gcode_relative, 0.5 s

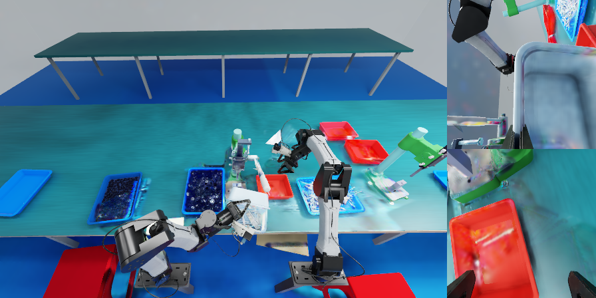R 457 -236 121, -2 59 -81, 95 -25 -21, 92. L 213 -33 208, 53 -84 9, 26 6 -96, 6. Camera -107 59 876, 68 0 -74, -1 -100 -1

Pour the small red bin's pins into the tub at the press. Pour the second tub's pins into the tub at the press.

T1 G91 G1 X0.4 Y-0.9 Z1.5 A-0.1 B-0.2 C-0.2 S91.8
T2 G91 G1 X0.6 Y1.0 Z1.0 A0.2 B0.0 C0.2 S0.0
